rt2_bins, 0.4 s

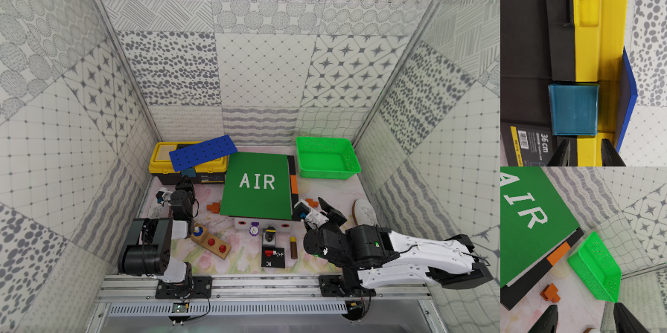R 177 -147 306, 94 8 -34, 32 -58 75, 49. L 389 341 151, 97 18 -13, 13 -1 99, 28. Camera -132 80 886, 63 -2 -77, -1 -100 2

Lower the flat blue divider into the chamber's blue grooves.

0 127 128 128 128 128 128 116 128 128 129 128 127 128 177
